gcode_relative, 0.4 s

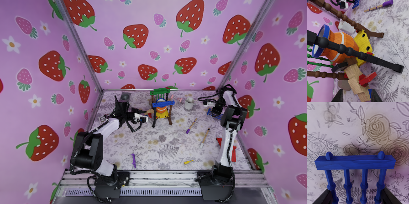R 460 -444 33, -4 1 -100, 84 -54 -4, 61. L 360 120 164, 40 -80 -45, -66 9 -75, 36. Camera -124 55 882, 64 0 -77, 0 -100 -1

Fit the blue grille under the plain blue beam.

T1 G91 G1 X-35.1 Y25.3 Z10.3 A-0.8 B-1.0 C2.1 S21.0
